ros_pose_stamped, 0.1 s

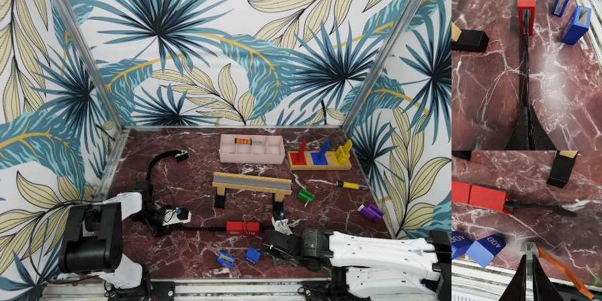R 117 -129 76, 36 9 -93, 19 -98 -2, 8. L 204 207 29, -2 -66 -75, -100 3 0, 3. Camera -116 55 865, 63 -1 -77, -1 -100 1
right_pose: {position: {x: 0.1165, y: -0.1291, z: 0.0757}, orientation: {x: -0.978, y: -0.090, z: -0.188, w: 0.029}}
right_gripper: {position: 0.0078}
left_pose: {position: {x: 0.2041, y: 0.2075, z: 0.0285}, orientation: {x: 0.654, y: -0.670, z: 0.244, w: 0.253}}
left_gripper: {position: 0.0032}

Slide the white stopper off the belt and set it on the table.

right_pose: {position: {x: 0.1212, y: -0.1302, z: 0.0664}, orientation: {x: -0.975, y: -0.079, z: -0.209, w: 0.019}}
right_gripper: {position: 0.0000}
left_pose: {position: {x: 0.2042, y: 0.2075, z: 0.0285}, orientation: {x: 0.654, y: -0.670, z: 0.245, w: 0.252}}
left_gripper: {position: 0.0000}
